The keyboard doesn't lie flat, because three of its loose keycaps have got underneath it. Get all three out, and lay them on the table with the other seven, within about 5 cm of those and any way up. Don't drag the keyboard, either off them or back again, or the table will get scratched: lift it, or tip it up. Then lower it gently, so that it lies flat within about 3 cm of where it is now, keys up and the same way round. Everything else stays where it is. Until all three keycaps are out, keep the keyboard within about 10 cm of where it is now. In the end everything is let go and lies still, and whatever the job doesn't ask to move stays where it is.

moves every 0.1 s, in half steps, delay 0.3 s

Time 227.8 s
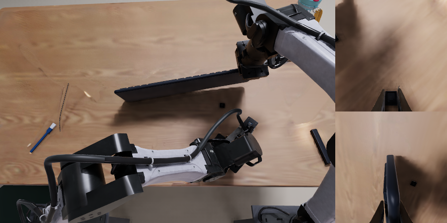C563 R546641352505595530512529405018 L539677307542578547574501432016

L497506490
L495506490498502502522
L495506490496502504522
L502480500502502496512
L504460506508500492500
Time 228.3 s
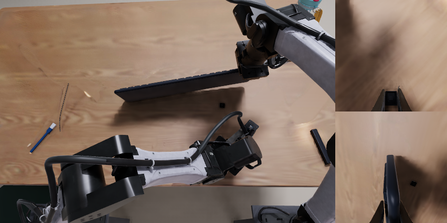C563 R546641352505595530512529405018 L539678306542578546572502431025

L500438534519484485500
L502418566529466476500
L494422600534444474500
L479434619533426476500
L470450635531416478500
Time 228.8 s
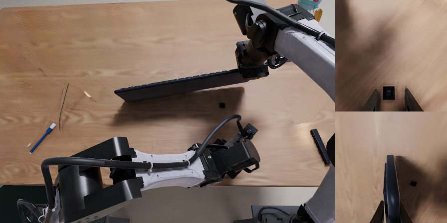C563 R546641352505595530512529405018 L539677306543575549573503432037

L466470646529412480500
L458500646523424485500
L460510640521440487500
L475504617517458489500
L488496598515472491500
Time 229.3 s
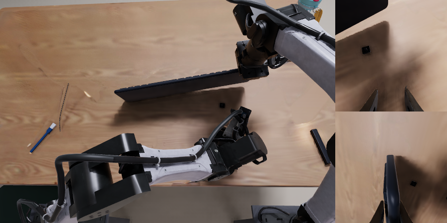C563 R546641352505595530512529405018 L536674323525564573593504465037

L498482570513482489500
L497482550512486493500
L494482540510486495500
L496482538510488495500
L496480538510488495500
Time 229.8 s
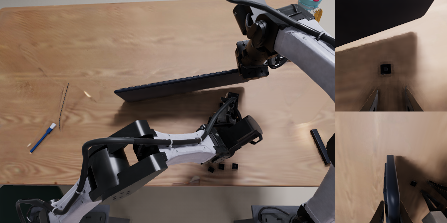C563 R546641352505595530512529405018 L533678334517561577597503477037

L494482538510488495500
L492482532508488496500
L495486522506492496500
L499492510
hold
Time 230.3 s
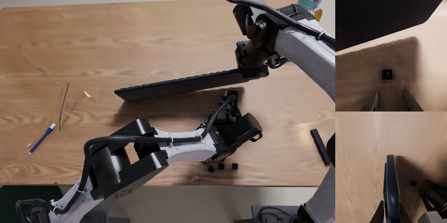C563 R546641352505595530512529405018 L533677338515559580598502480037

hold
hold
hold
hold
L501508514498500500495
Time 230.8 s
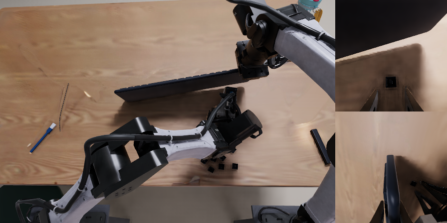C563 R546641352505595530512529405018 L533676339514557581598502482037

L502516528498500500495
L502518530498500500490
L501518524498502502490
L506510508498506502490
L508504500498506502490
L508504496498506502490
L508504496498506502491
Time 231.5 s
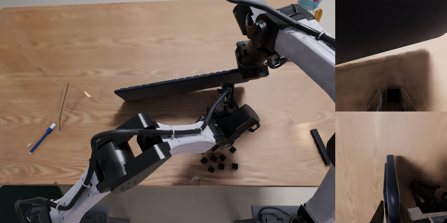C563 R546641352505595530512529405018 L532678345512556582599501485021

L507488482498506502492
L506474466498506500495
L504456436492516504505
L499438408486526505500
L504434394478544507500
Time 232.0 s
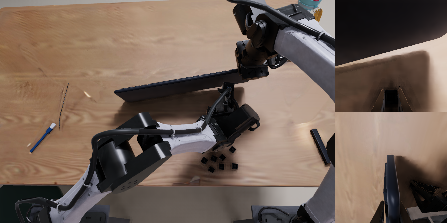C563 R546641352505595530512529405018 L533678345512556582599501485016

L512440398472558506500
L505466404465566512500
L500492402461572518500
L495518408467560516500
L495532414473550513500
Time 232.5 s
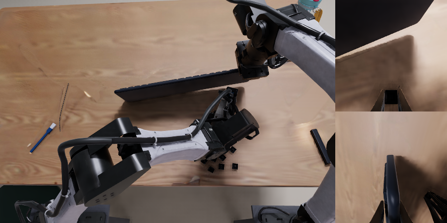C563 R546641352505595530512529405018 L531670330525568569593503463016

L496534432484532505500
L501526448492520500500
L504508464496514498500
L502500468496510500500
L500500470496510502500
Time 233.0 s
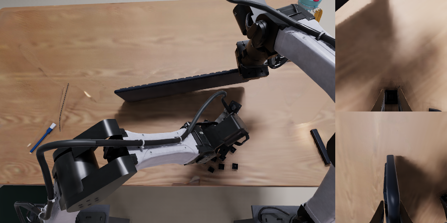C563 R546641352505595530512529405018 L530678319534579550581502442016

L500500470496510502500
L500500470496510500500
L500500472496510500500
L499500474496508502500
L499500480498506502500
L499498488
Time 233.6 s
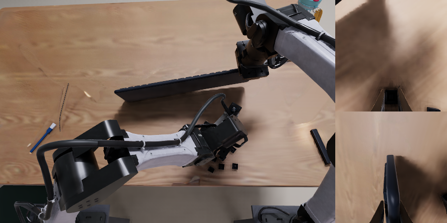C563 R546641352505595530512529405018 L530678318536579550580502440016

L496498496
hold
hold
hold
hold
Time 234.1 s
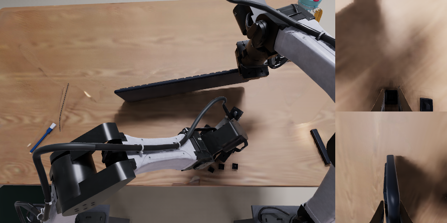C563 R546641352505595530512529405018 L531678315537580548578501438016

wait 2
L498500502500498500521
L498500502500498500521
R500502498 L504480508504498494512
R500502498498500500500 L507462512511498491500
R503506490 L502424506515504487500
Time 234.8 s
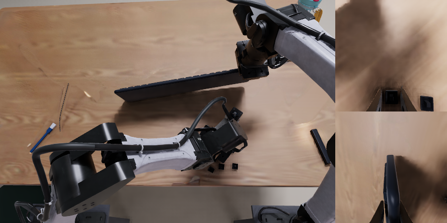C563 R546641352505595530512529405018 L530678315536580547578502437036

R505508482500498500500 L498388502521508481500
R508516472506498502500 L473382478515518487500
R510524463512498503500 L450394455506528496500
R510530457516498503500 L430420434496534508500
R510534457518498503500 L424434424489538511500
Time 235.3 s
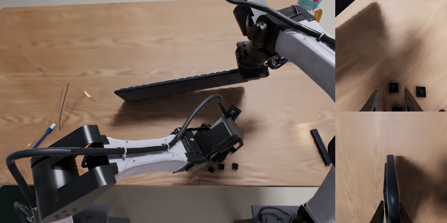C563 R546642352504594533512532406018 L527666313543575550576500434036

R506536458518498503500 L430444428489538511500
R504538458518498501500 L434450432489536511500
R504540460518498501500 L449466449491528510500
R504542460518498499500 L462478462492522508500
R502544460520498499500 L483490481496514506500
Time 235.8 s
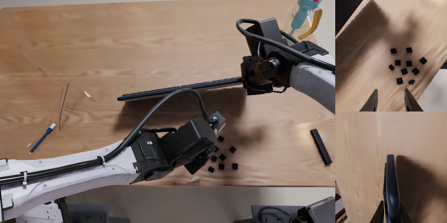C563 R549646346499587549510549414018 L509651298544583534560502420036

R502546460520498499500 L494498492496508504500
R500550458518498499500
R500552458516498499500 L504498504
R498554458518498497500 L506496504
R498556458518498497500 L506496504
